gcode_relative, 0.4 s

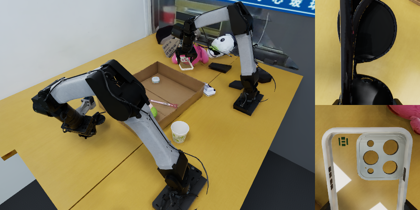R 408 -327 84, 13 -14 -98, -65 -76 2, 74. L 399 374 71, 9 -35 -93, -92 -39 6, 54. Camera -134 586 651, 48 -58 -66, -77 -64 1

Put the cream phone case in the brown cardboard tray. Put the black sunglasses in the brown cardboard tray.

T1 G91 G1 X-0.5 Y-0.2 Z-0.1 A0.1 B-0.1 C0.0 S66.9
T2 G91 G1 X0.8 Y0.6 Z0.3 A0.0 B-0.1 C-0.2 S47.3
